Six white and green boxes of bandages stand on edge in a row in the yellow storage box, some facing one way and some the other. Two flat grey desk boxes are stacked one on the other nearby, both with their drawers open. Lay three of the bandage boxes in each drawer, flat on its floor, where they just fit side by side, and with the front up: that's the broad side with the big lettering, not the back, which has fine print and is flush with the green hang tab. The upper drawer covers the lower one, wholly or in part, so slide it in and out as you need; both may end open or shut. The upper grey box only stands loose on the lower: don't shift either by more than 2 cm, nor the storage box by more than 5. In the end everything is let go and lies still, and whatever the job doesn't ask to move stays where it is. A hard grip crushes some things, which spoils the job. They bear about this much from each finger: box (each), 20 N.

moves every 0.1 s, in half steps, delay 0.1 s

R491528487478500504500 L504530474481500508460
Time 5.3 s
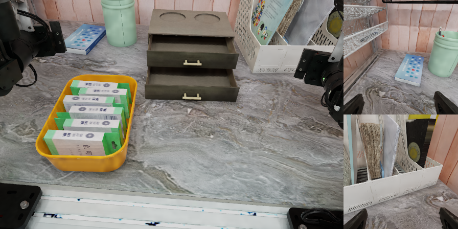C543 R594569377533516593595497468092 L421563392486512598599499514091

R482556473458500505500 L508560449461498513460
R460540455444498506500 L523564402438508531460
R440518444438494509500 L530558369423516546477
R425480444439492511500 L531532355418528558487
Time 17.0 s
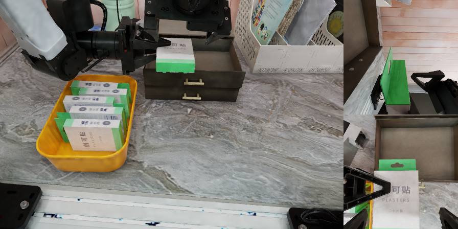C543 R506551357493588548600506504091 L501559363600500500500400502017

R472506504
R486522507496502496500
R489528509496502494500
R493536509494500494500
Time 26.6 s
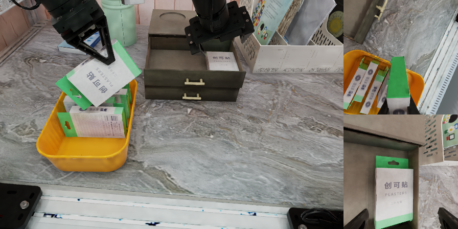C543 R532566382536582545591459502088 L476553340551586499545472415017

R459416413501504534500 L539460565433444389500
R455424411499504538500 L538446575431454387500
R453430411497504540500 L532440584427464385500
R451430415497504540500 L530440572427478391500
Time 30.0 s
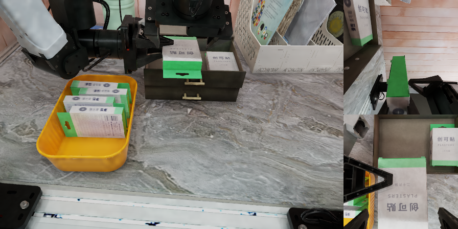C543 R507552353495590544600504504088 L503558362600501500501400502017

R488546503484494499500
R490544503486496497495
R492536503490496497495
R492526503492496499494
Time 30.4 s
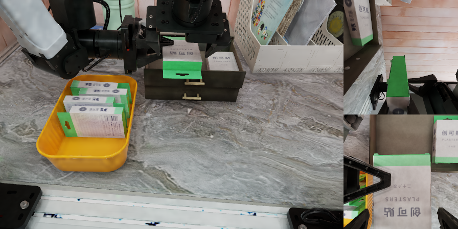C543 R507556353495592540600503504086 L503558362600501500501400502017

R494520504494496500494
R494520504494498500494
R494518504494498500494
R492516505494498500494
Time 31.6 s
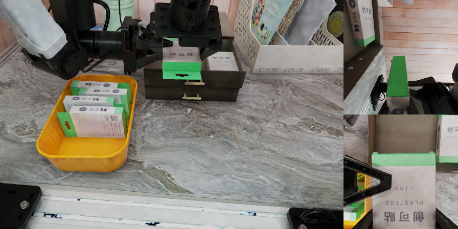C543 R506559354495593537600503505071 L503559363600502501502400503017

L500494498502502498519
L498494496502502498511
R500494498 L494498496
R500492498 L483498493502506498500
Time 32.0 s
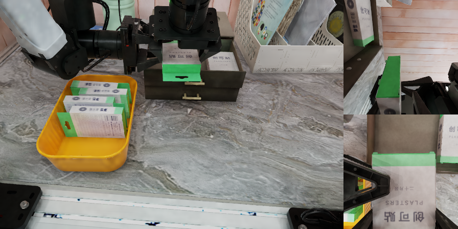C543 R506560354496593537600502506071 L502558363600501501501400503035

R500494498 L471498488502508498500
R502494498 L449514486500508502500
R508496495 L431528483497508508500
R510496501 L411546469508504523495
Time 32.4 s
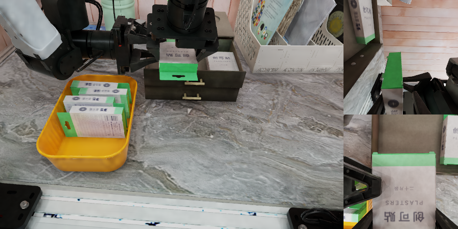C543 R505560354494593537600504506071 L498558362600501500501400502035

R507494512500498498500 L402562451517504539495
R506494532 L408558427543514563500
R508494550504498500500 L411562409563524585500
R505496564504500502500 L411558413582534604500
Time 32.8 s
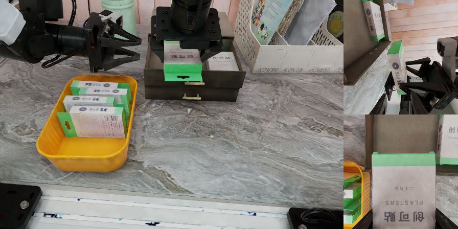C543 R507560355496593536600502506071 L486559360599512502512401488031

R497500570506500502500 L399538417606542622500
R494502575508500501500 L385526413621558637500
R492502575508500501500 L374524401626574653500
R490502577510500501500 L365530390617592664500
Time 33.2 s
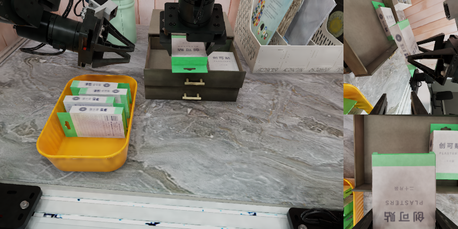C543 R510562364498593537600500504071 L481560359592538509538417458031

R490504579510500503500 L360536380601604671500
R490508579510502501500 L361540382579612668500
R490512579510502501500 L364542394556608658500
R489512571510502501500 L379556417534592634500
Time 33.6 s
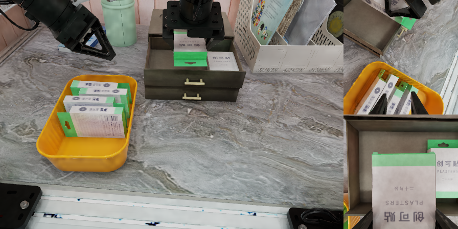C543 R511564374500592538600500502071 L471557349557581516544486411031

R489512563510502501500 L399560436521578613500
R490506549510502501500 L424578454510552577500
R487502541510502501500 L447598468502532550500
R488496531508500501500 L454600469490514533500
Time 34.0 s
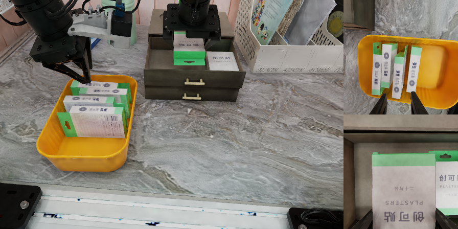C543 R512567380501592539600499501071 L463565341521596516508515401031

R490494527508500501500 L462578473488506523500
R492492525508500501500 L477542484491504515500
R492494525508502501500 L481526487491504513500
R492494523506502502500 L481522485491502513500
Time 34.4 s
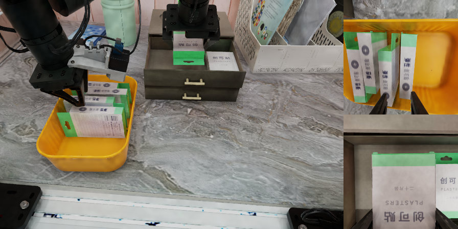C543 R511568381501592540600499501071 L459574338514598515504514401031

R492494523506502502500 L479520484489502515500
R493496519506502502500 L478520480489502515500
R495498512 L476520480489502515500
R498498506 L478518480489502513500
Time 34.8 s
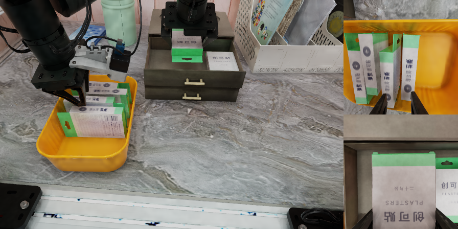C543 R511567383500591542600500500071 L459575339514598515503515401031

L483512483491502509500
L489508489494500506500
L495502492
L498502496
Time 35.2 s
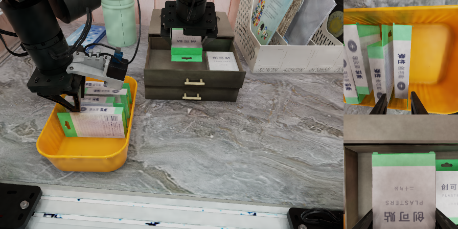C543 R510567384500591543600500500071 L457576337509599511502511401031

hold
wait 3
R486500499500500504500 L502506502496500502500
R474500500500500506500 L504514504492500505500
R446500504502498526500 L504524504489500509500
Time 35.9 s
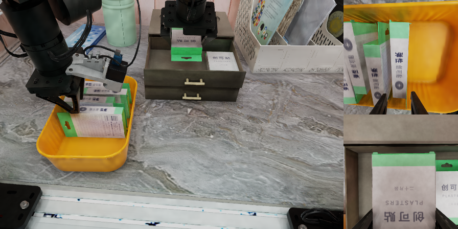C543 R510567384500590543600500500071 L457577336507599509501509400031

R422502508504498546500 L504526504487502509500
R416508502503496570500 L506522506489502509495
R421518494502496584500 L509518507490502507495
R451520488500498576500 L511506511496502502494
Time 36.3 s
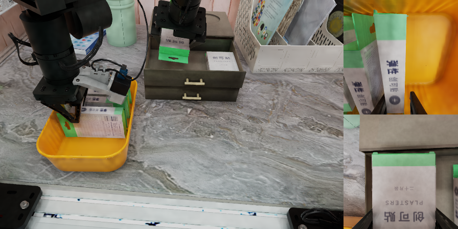C543 R503569387488589545599513501071 L456583335501600501501501400029

R468500496503500570500 L513496513500502498494
R474484504508500548500 L513490515504502496494
R482488495506500528500 L513488515504500496494
R483494489501498516500 L513490513504500496494
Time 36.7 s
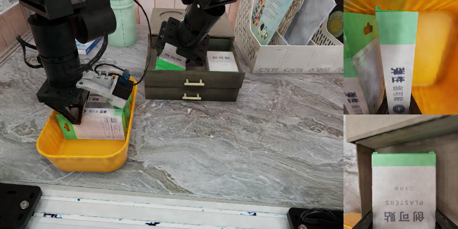C543 R502578385466584543592539498071 L456585335498600498501498400021

R489498485499498510500 L511490513504502496495
R491496483499496508517 L509492509502502496495
R492494481497496508517 L506496506502500498507
R492494481497498508511 L502496500498500500500
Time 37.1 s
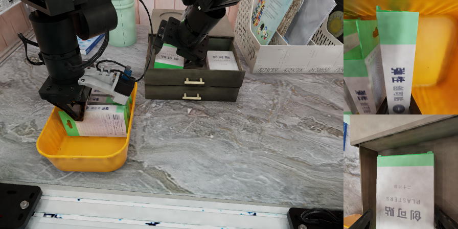C543 R501578386463582544591542498082 L457584336499600499501499400020

R496494480496498506500 L498496494
R481494481496498506500 L491478487494500504500
R464494481496500506500 L484462479490500507500
R454494479496498506500 L484422477490500507500
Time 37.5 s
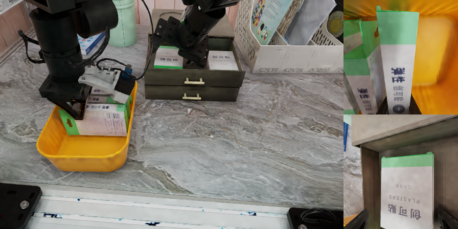C543 R500578386463581544590543498088 L457582336498600498501498400020

R448494482496496504500 L484392473492500505500
R465502487 L490382477496500500500
R479504488 L492386479498500498500
R497504484494498502500 L512418493499502488500
